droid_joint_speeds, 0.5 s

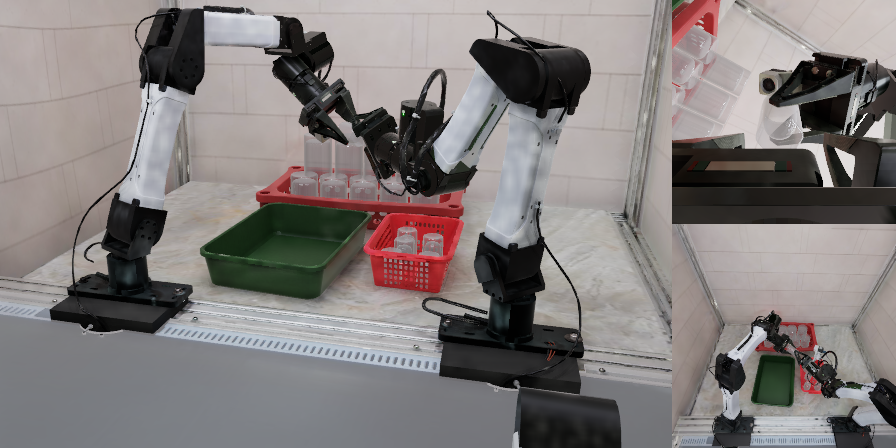R joints 45 82 26 62 4 60, 302 -27 249, 76 65 10, -39 32 86, 70. L joints -26 111 108 -68 47 -73, 325 5 246, -14 -74 -65, -66 56 -50, 39. Camera -870 -264 489, 92 23 -33, 24 -97 0

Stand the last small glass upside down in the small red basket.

[0.01, 0.10, 0.09, 0.01, 0.01, 0.00, 0.25, 0.00, 0.00, 0.00, 0.00, 0.00, 0.00, 0.69]
